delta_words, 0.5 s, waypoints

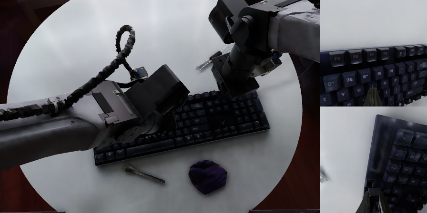R 164 502 253, 0 100 2, 37 2 -93, 15. L 5 512 176, 27 92 28, 93 -33 18, 2. Camera 555, 1 92 38, 100 -1 0

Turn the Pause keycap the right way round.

R left 4 up 11 away 4 tipaway 1 ccw 62 tipright 2 close 6 L left 13 down 25 near 10 tipnear 3 tipleft 4 close 1
